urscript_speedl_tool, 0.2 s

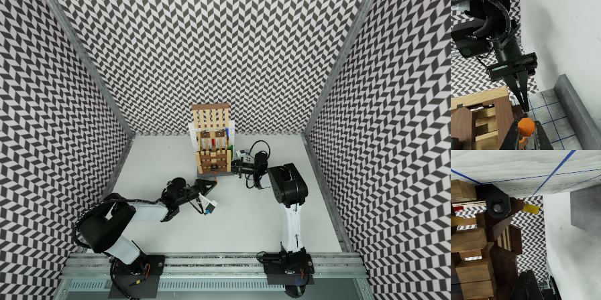R -10 769 530, -98 5 21, 3 100 -9, 0. L -61 755 416, 82 24 53, -27 96 -1, 12. Camera 887, -1 77 63, 100 1 0

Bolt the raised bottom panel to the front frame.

speedl(in_tool([0.000, 0.000, 0.000, 0.00, 0.00, 0.00]), a=5) # right
rq_move(255) # right
speedl(in_tool([0.017, 0.001, -0.008, 0.02, -0.02, -0.01]), a=5) # left
rq_move(255) # left
